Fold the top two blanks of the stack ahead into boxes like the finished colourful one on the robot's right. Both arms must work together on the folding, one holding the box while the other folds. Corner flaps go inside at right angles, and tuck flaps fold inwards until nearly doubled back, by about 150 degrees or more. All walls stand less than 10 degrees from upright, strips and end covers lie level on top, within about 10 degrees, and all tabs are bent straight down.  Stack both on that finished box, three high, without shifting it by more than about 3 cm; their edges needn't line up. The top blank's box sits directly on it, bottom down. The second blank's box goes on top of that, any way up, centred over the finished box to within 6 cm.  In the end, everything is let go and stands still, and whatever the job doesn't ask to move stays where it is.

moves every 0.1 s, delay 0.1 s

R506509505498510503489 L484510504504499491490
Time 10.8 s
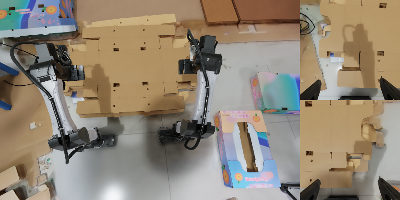C569 R554681359497589546600500507092 L417679348497588547599498510092

R511518510495521506489 L468520507507499481490
R516525514493530509483 L460526509510500474486
R520528517492535510488 L465526514514504470490
R521527517493537510483 L469523517517506469486
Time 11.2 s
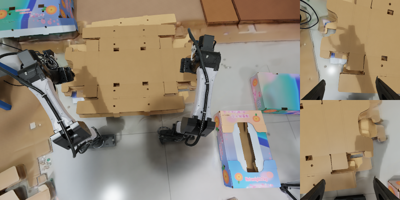C569 R557686361499591541599506490073 L403687348507586551596480520076

R521526516493538509489 L469520518519506469490
R520526516493538509483 L467518519521505470485
R520527516494539509488 L465516518522504470489
R521527516494539509483 L462514518522503471486
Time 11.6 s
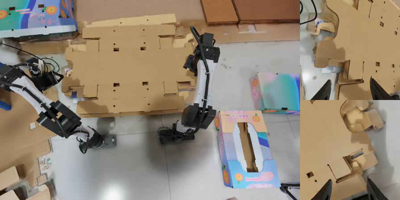C569 R562695366503595531588512455051 L390699351534572560582446518057

R521527515493539509489 L457509520524501474490
R520527517493539509484 L452508521525496479486
R520524519494538508488 L449510521525491482490
R521520520496538508483 L458523517521491486491
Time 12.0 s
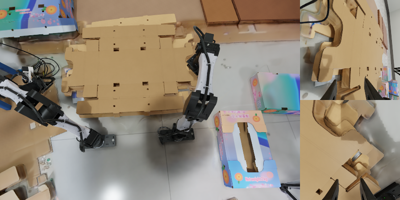C569 R567707370502598517564512424029 L376710355553549569559420511039

R521518521497538507488 L467536513517494488495
R520520521496538507487 L479549510513499493500
R518524522496538508492 L486557507512502497500
R514542519498531507491 L490535504510502502500
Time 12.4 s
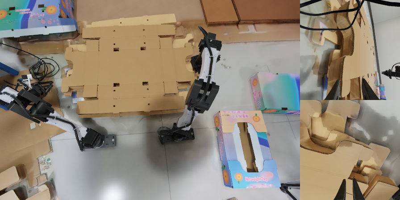C569 R573715375500600508532508405006 L368727358557532576543410505033

R509558517499523505500 L491512503509500505500
R502549508498514504500 L490493504508498506500
R499535500496508503500 L490490504507498505500
R500519502499504501500 L490490503506498504500
